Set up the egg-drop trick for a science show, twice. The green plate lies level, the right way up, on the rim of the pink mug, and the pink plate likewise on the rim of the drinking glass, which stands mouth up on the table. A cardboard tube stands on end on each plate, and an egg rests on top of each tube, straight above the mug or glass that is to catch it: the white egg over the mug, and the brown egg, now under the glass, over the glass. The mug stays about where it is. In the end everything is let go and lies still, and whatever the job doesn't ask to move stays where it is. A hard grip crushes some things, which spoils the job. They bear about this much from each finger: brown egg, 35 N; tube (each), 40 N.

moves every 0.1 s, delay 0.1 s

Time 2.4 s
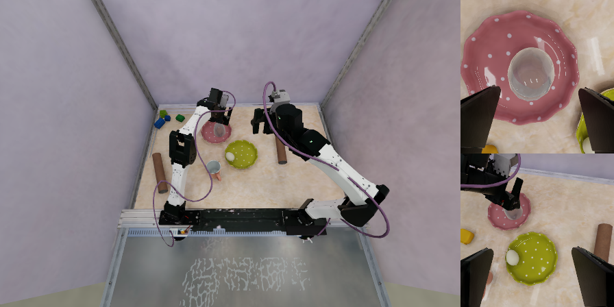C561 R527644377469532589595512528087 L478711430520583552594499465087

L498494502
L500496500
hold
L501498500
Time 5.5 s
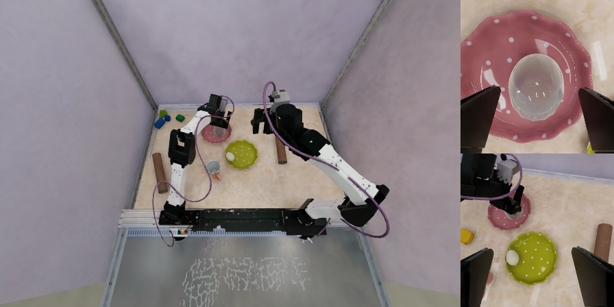C561 R527644377469533589595512528087 L477722431520582554594500466087

L495511498
L496509499
L495510498
L495510497
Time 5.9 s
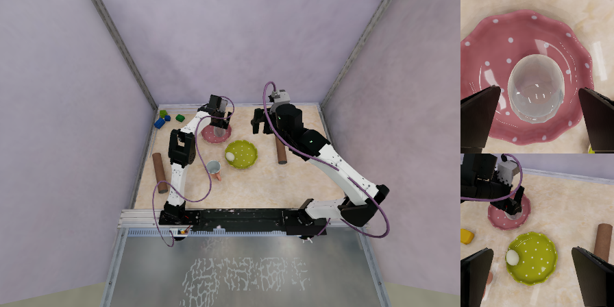C561 R527644377469533589595512528087 L477722431520582554594500466087

L495509497
L497506498
L499502500
hold
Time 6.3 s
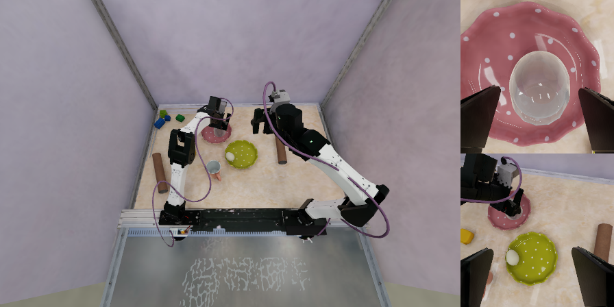C561 R527644377469533589595512528087 L475724430519583553594500467087

hold
hold
hold
R500503503499500505460 L501501499500500500460
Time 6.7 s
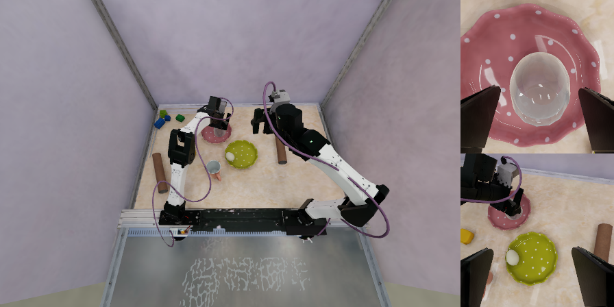C561 R527644377469533589595512528087 L475724430519582553594500467087

R500506506498499510460 L500501499500500500460
R500512512497498521464 L501500500500500500460
R500511517497498532491 L500500500500499500460
R498506520497496542495 L500500500500499500460
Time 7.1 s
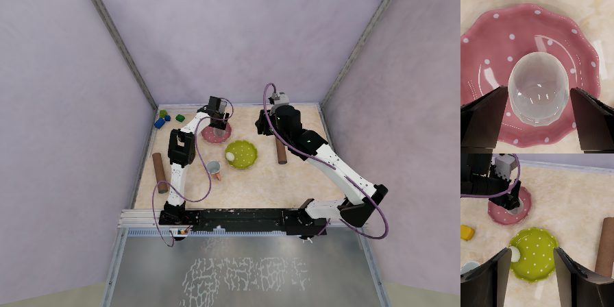C561 R528652379468536587594519527043 L476724430519582553594500466068

R493498521498494548500 L500500499500499500460
R489493522499491550500 L500487499
R487491522499489551500 L500474499
R483489520499487551500 L501454498
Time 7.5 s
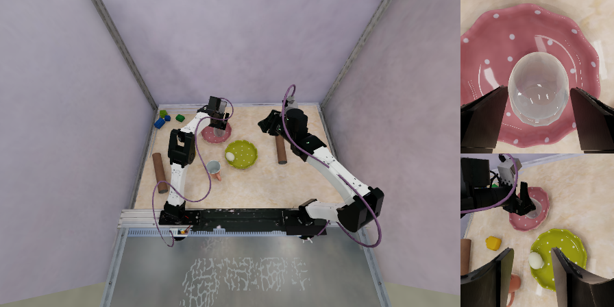C561 R531663387456530585578558521040 L475724430519583553594500466068

R481490521498485550500 L501435498
R474491517496483548500 L506429497506495489490
R472488514495481547500 L508437491509490479490
R467481507495480544500 L511451479508486468490
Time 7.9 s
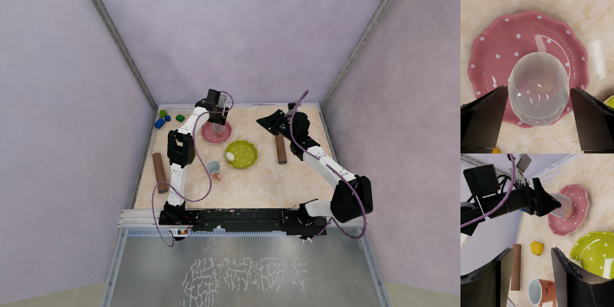C561 R528669394441517579550585518040 L475712429519582554595498469068

R465475502496480542500 L517455479510485459490
R469472498498483534500 L523452487513485453490
R474472495499486527500 L526447493515486449490
R483473493502490518500 L530442494515490447490
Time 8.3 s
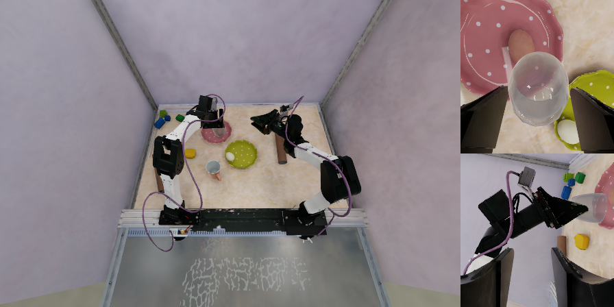C561 R520670398428502570515598512040 L476706417532574559595472484068

R489476492503493512500 L532438492515493445490
R494480494504495507500 L533434490513497444490
R496484496504497505500 L532431487512500444490
R496487497504497503500 L532428483511505444490
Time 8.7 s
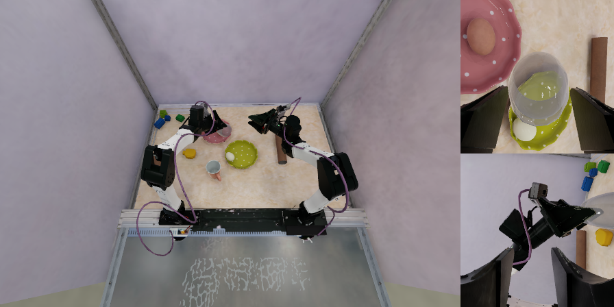C561 R517666397425495566504599512040 L481699410551552568575434494068

R497488498504498503500 L530426479510509444490
R497490498504498502500 L529424474509513446490
R498493500503499501500 L527423471508517448490
R498496500 L522428473508518457490
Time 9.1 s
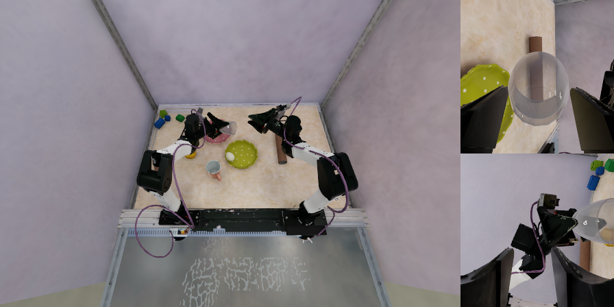C561 R517664396424492564501599514040 L487689404569523568537407494068

R499497501 L518435475508517466490
R499497501 L512451483508513478490
R500497502 L508469488506510486490
L506482493504507492490
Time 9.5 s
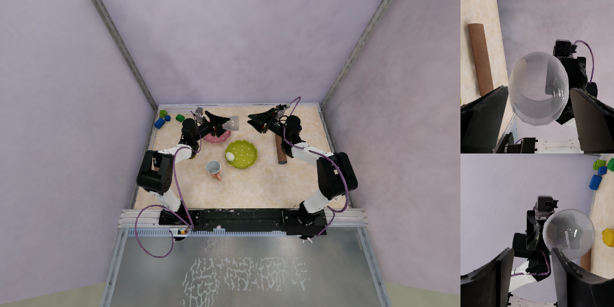C561 R516663396423491564501599516040 L492674398579497561506401488068

L505490495503505495490
R501502501 L504494497503504497490
R501503501 L504496498503503498490
R501502500 L503497499502503498490
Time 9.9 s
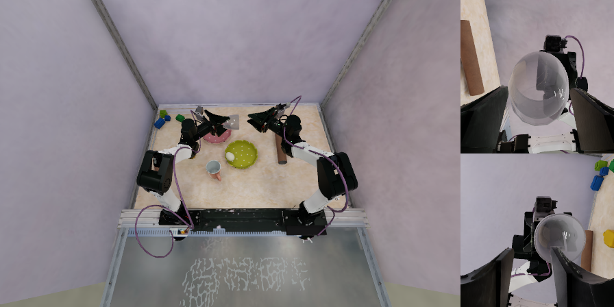C561 R516663396423490564501599516040 L492672397580494559502401487068

R501503500 L502499500
R500502500
R500502500 L500498501
R500502500 L500497501
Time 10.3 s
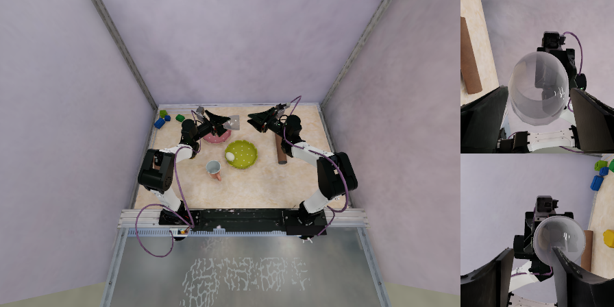C561 R516663396423490564501599516040 L493672397582492557500401486068

R500502500 L500498501
R500502500 L500498502
R500502500 L500498502
R500502500 L500498502
R500502500 L500499502
L500498502
L500498501
L500498501
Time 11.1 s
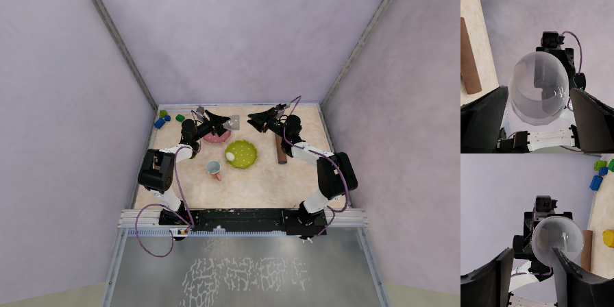C561 R516663396423491564501599516040 L493672397582492557500401486068

L500498501
L500498501
hold
R488500500500497500500
R477500501500494499500
R476500501500494499500
R475498501500495499500
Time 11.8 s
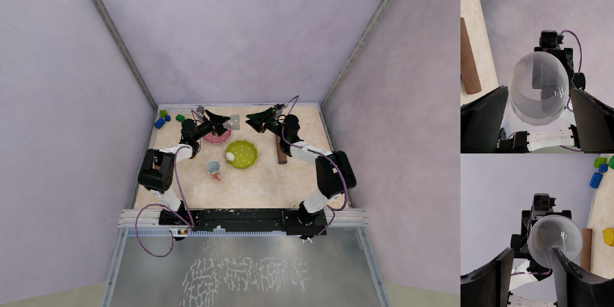C561 R511664396421492561501599515040 L493672397582492557500401486068

R480496500500496499500
R481495500
R484496501
R487498501
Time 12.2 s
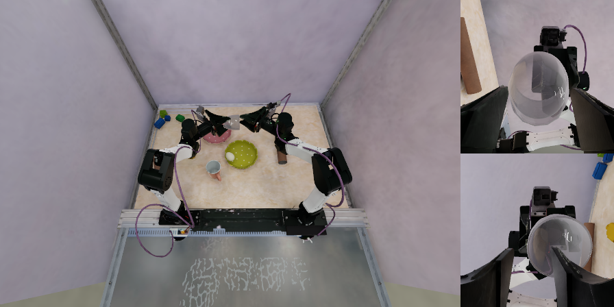C561 R506664396418493557502599515040 L493672397582492557500401486068

R490498502
R491496504
R491495504
R491495505
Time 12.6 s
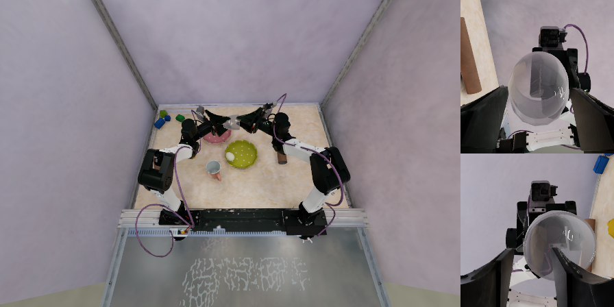C561 R502665395417494555502599514040 L493672397582492557500401486068

R493495505
R496496505
R499495505
R500495505
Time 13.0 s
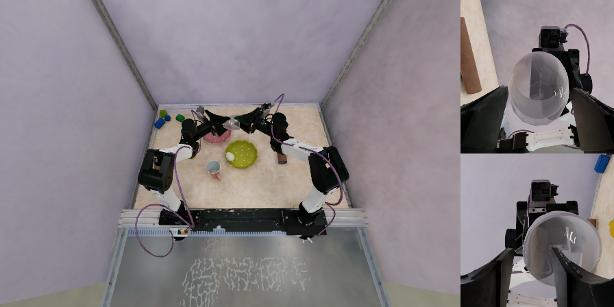C561 R500665394417494556502599514040 L493672397582492557500401486068

R500495505
R500495505
R499495504
R500497503
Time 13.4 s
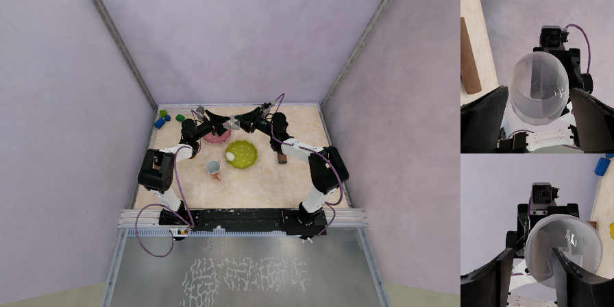C561 R500664395418493557502599515040 L493672397582492557500401486068

hold
hold
hold
hold
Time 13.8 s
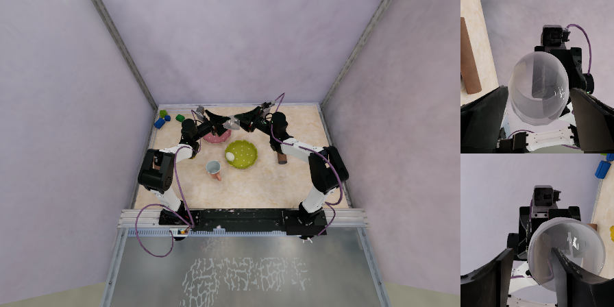C561 R500664396419493558502599515040 L493672397582492557500401486068

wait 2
R500500499501499500460
R500500499501499500460
R500500499501499500473
R500500499499499501491
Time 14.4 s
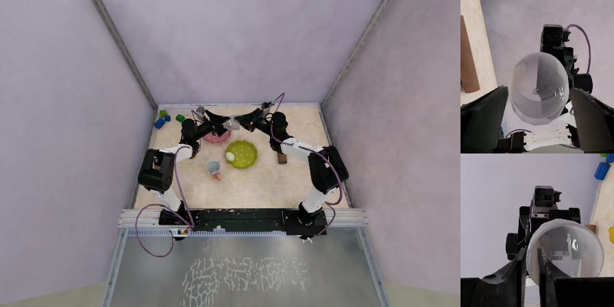C561 R500663396419492558503599517009 L493672397582493557499401488068

R500500499499499501492 L499500501503499501490
R500500499499499501492 L500499501503499501490
L500499500503499501490
L500500500503499501490
L499500501503499501490
hold
L499500501502499501520
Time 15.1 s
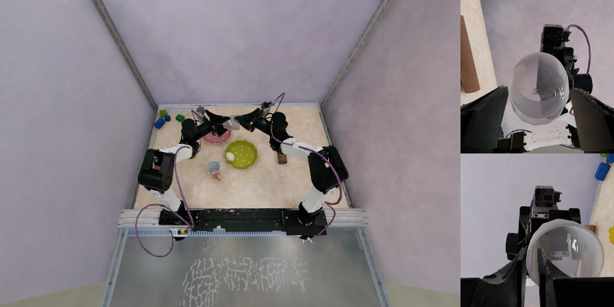C561 R500663396419492557502598517009 L493672397582492557499401488068

L500500500502500501519
L500500500502500501519
R500499499500500500494
R501497499501500500494 L500503500495500499500
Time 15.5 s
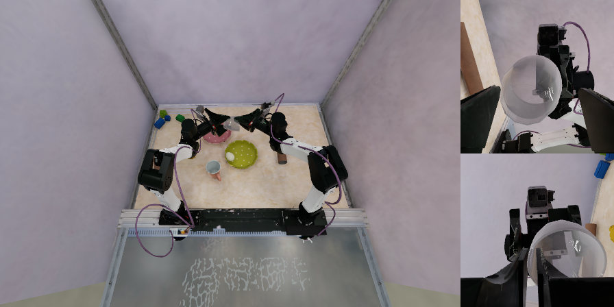C561 R500664396418493557502599514006 L493671397582490557502402480086

R501497499502500500494 L500504500494500498500
R501497499 L500504500494500499500
R500497499 L500504501494500499500
R500497498 L500504500495500499500
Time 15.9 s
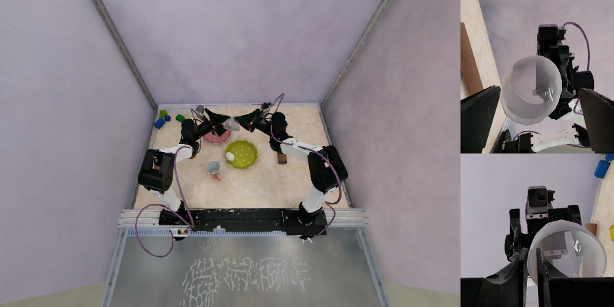C561 R500664396418493557502599514007 L493671397582490557502402481086

R500497499 L487504500496501499500
R501498499 L474504500
R512499501501501499494 L468513505502500510500
R524501502 L467522510508500520500
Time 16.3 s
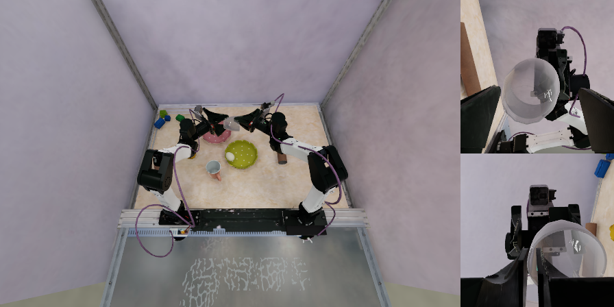C561 R500664396418493557502599514007 L487670399580491560501401484086

R526514509504504487494 L481536513512503532500
R527524517508508476494 L493544517515506539500
R520529521512507466494 L497552519517509543500
R516529524514506460494 L497562521516511546500
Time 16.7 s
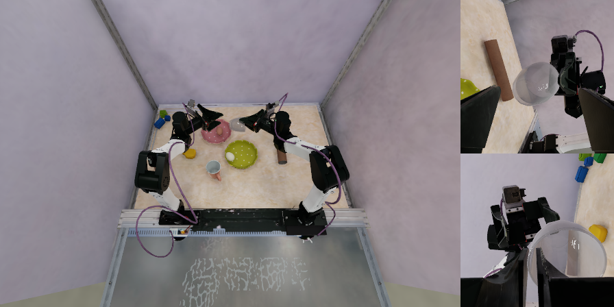C561 R507672400420504560514598513007 L482672405580501561524408470086

R514527528515503456494 L496573522514515546500
R516533532515502454494 L495578520512517546500
R517544532511499451494 L494577517512522544500
R519558532507496450494 L494574514512525543500
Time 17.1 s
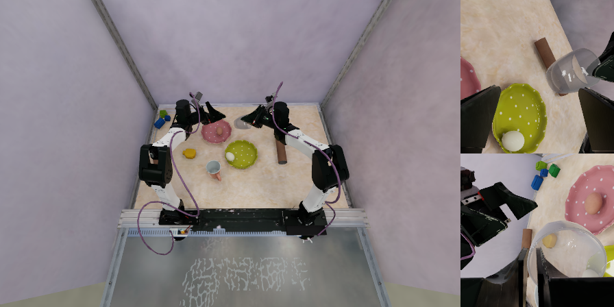C561 R509676407426522563548584527007 L481682414580522556554432450086

R519563529504493449494 L494571513513529540500
R521560526504489449494 L494570511513532538500
R521555523503485450494 L494570509512535535500
R522550522503482451494 L495570507511538533500
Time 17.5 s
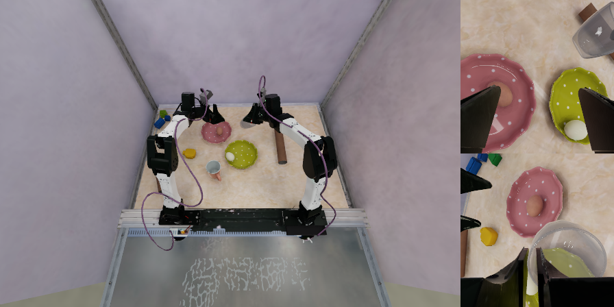C561 R514693419440553560579550536007 L478696425578544544559470425086

R521548519501479453494 L496568504510540529500
R521548515499476454494 L497566501509541526500
R517547509496476459494 L498559493505536520500
R514545504495477463494 L498551487501531515500
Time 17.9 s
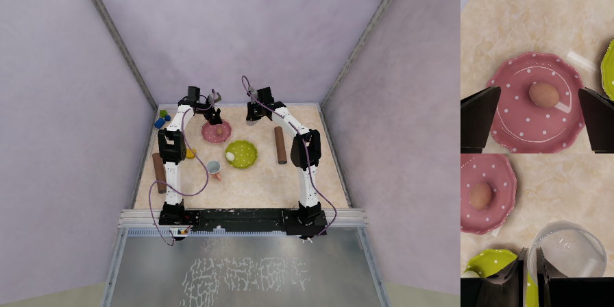C561 R518704429453571552584516552007 L477707435576558529537499407086

R508545500494483473494 L500541479496521510500
R503546499495489482494 L501530478494514505500
R501540496495494488494 L503526477492509502500
R500533498497496492494 L504522481492507501500
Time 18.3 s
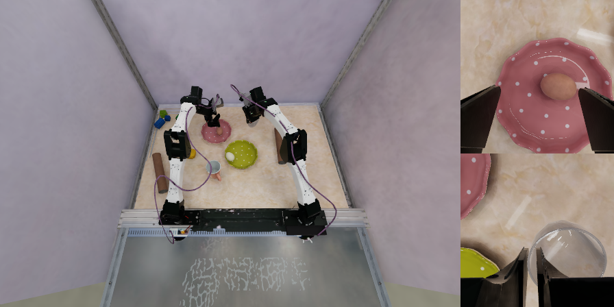C561 R518718431461581543578504562007 L475712434574564520523504403086

R499522499499497495494 L505521484492505500500
R498514500501498496494 L505520485492504500500
R498507501502498497494 L505519488493503499500
R498506500502498497494 L505516491494503499500
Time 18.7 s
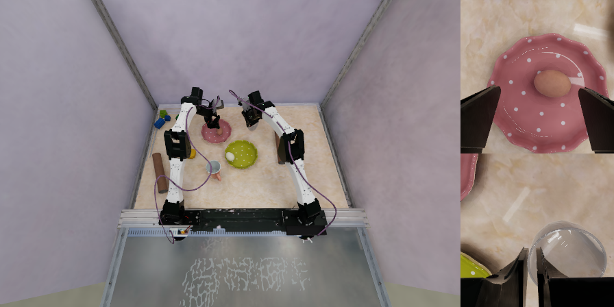C561 R518723431463583542578504563007 L476715431574566516520502402086

R499506499501498497494 L503511494496502498500
R499505498501498497494 L502505496497501498500
R499505498501498497494 L502497499
R499505498501499497494 L502493500
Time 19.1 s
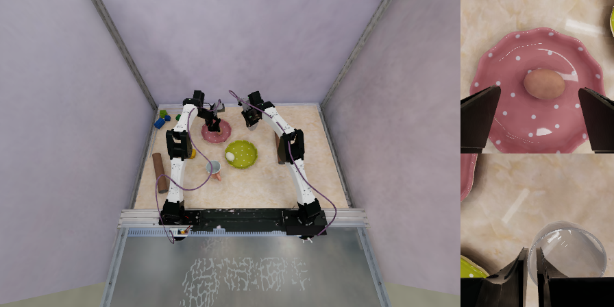C561 R518723432463583542577503563007 L476719429573567512519497402086

R499503498 L501493501
R499501498 L500494501
R501501497 L500495502
R502501497 L499495502
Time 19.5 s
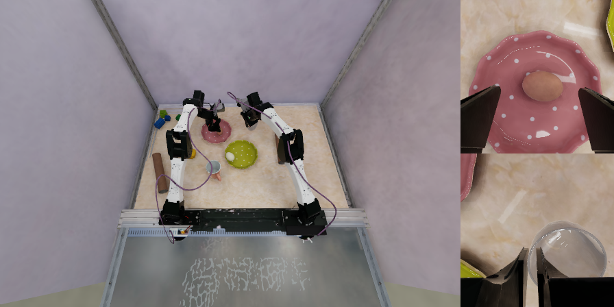C561 R518724432464583543577500564007 L477719429575565511518496402086

R502501497 L499495502
R502501496 L499496502
R502501496 L499496502
R502501497 L499496502
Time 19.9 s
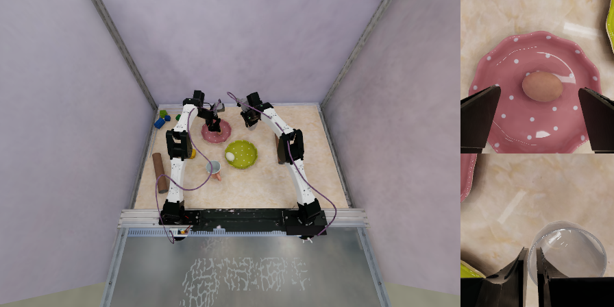C561 R517724432464582543577500564007 L477719429575565511518496402086

R502501497 L500496502
R502501497 L500496501
R502501497 L500496501
R502501497 L500496502
R502501497 L500496501
R502501497 L500496501
R502501497 L499496501
R502501497 L499496501
R502501497 L500496501
R502501497 L500497501
R501501498 L500497501
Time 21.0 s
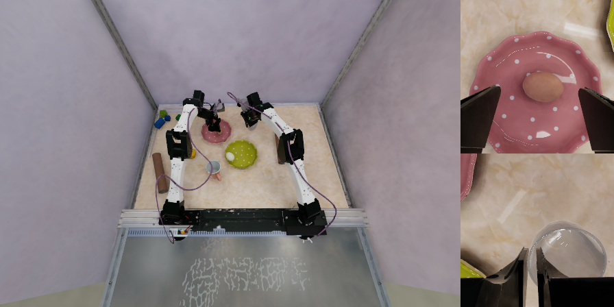C561 R518724432464583543577500564007 L477718429575565512518497402086

L499497501
L500498500
hold
hold
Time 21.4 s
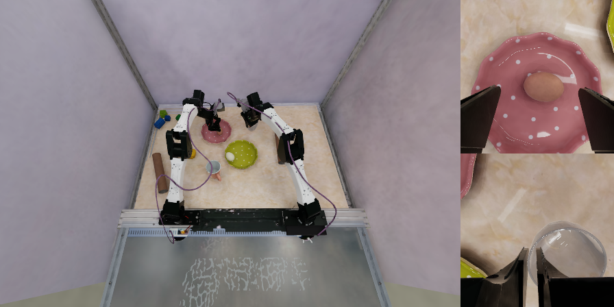C561 R518724431464583542577500564007 L477717430575565512518498402086

hold
L499504499
L499505499
L500505499
R500500500499500500526 L501516495499500500492
R500500500500500500526 L502528492499499500492
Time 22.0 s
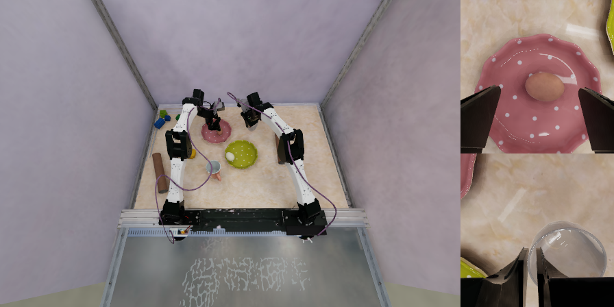C561 R518724431464583542577500564007 L477717430575565513518499402086

R500500501500500500523 L502539491499499500494
R497498507503500502500 L503539497
R498488506504500502500 L504535505504500500500
R501479503504500502500 L504533505504500500500
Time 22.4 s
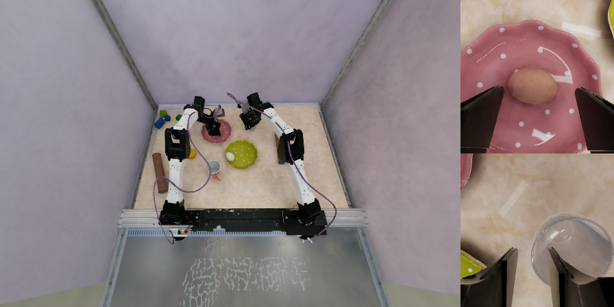C561 R519725429466585539577502564031 L476728426575565511519495402079

R503471501504500502500 L503525504
R505464498504500502500 L503522501
R505459496504499502500 L503517500
R504456497504499502500 L502516499
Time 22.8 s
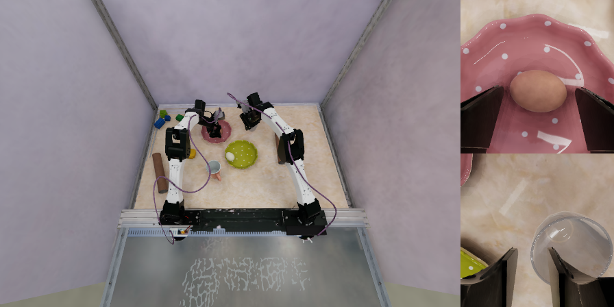C561 R519724428466586538577502564031 L477732428575564514519499402079

R504457498505499502500 L502517496
R503465501505500502500 L502518494497500501500
R503470500504500502500 L502518493496500501500
R503471501504500502500 L502517493496500501500
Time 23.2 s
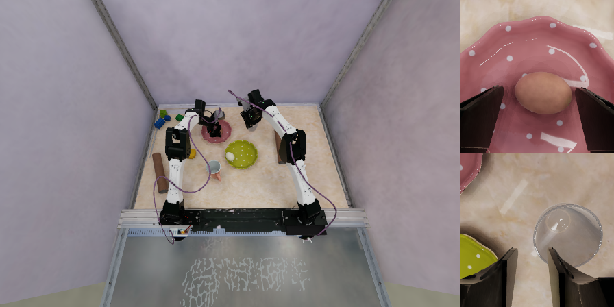C561 R520718426466586538577502564031 L477732428575564516520501402079

R503469501505500502500 L501515494496500501500
R503467502506500502500 L501515494496501501500
R504466502506500503500 L501515494497501501500
R503468502506499503500 L501514494497501501500
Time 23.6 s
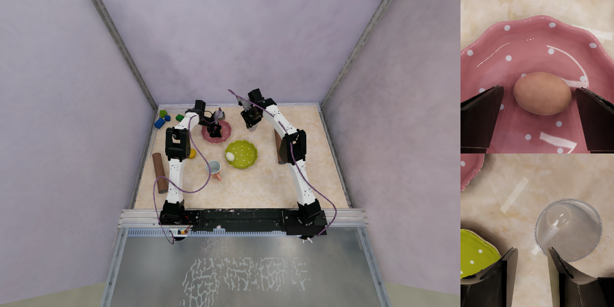C561 R520716426466586538577502564031 L477732428575564516520501402079

R503472503505499503500 L500514495497500501500
R503476503505499502500 L500511497
R502479503504499502500 L499509499
R500479504505499502500 L499509498
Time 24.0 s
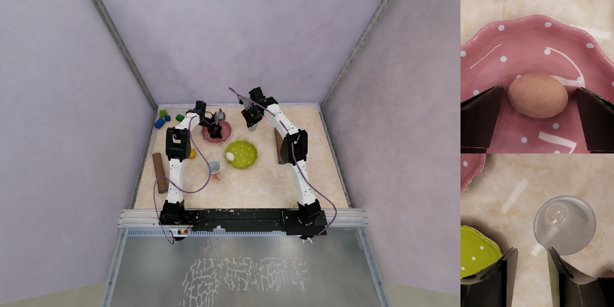C561 R521714425466586538577502564031 L478734427575564515519500402079

R500479504505499502500 L499509498
R500480504505499502500 L499508498
R500483504504499502500 L499508497
R499487503503499502500 L498508497497500501500
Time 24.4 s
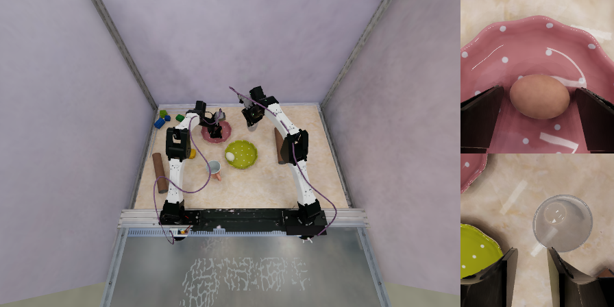C561 R522710426465585541577501564031 L478734428576564515519500402079

R498495502 L498508497497500501500
R498502500 L498508497497500501500
R498506499 L499507497
R498506499 L499507498
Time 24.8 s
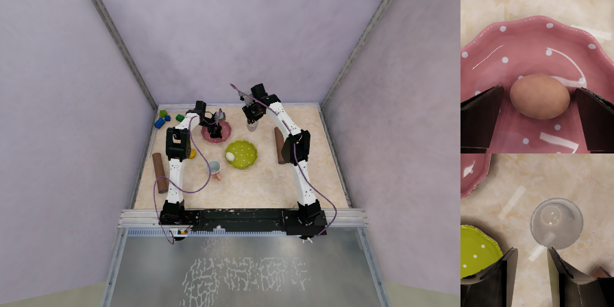C561 R522707427464583542576500564031 L478734428576564515519500402079

R499506499 L498507498
R499506500 L499507498
R499505500 L499507498
R499505500 L499507498
R500505500 L499507498
R500505500 L498507498
R500505500 L499507498
R500505500 L499507498
R500505500 L499507498
R500505499 L499507498
R500506499 L499507498
R500505499 L498507498
R500505499 L498507498
R500505499499501499494 L499503498498500501494
R500505500499501499494 L499498499498500501494
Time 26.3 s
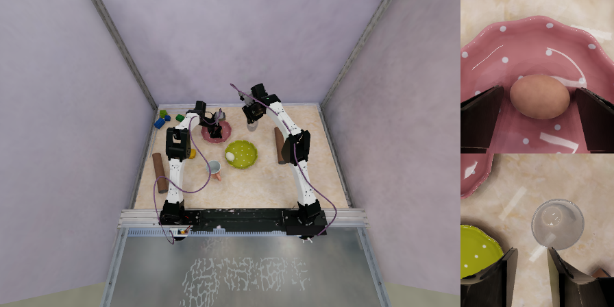C561 R521707427464583542576500565030 L478734428576564515519500402078

R501505500499501499494 L499499499498500501487
R502504500 L499499499498500502487
R501501500 L498499498498500502487
L498499498498500502487
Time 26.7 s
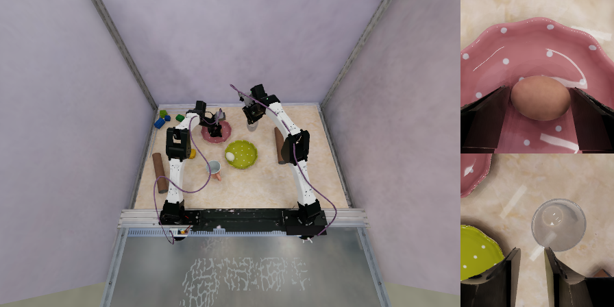C561 R521709427464584542576501565025 L478734428576563515519500402063

L498499498498500502487
R502499500 L498499498498499502487
R502499500 L498487498498499502494
L498476498498499502494
